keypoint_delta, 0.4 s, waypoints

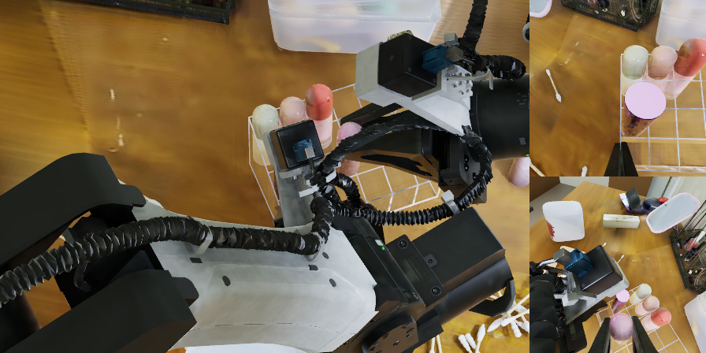R 70 619 408, -88 44 15, 7 -20 98, 19. L 18 720 396, -31 54 78, 93 1 36, 1. Camera 765, 0 86 52, 100 0 0

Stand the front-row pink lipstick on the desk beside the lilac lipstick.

R524500484513477597531483567 L499492500516500505488500495
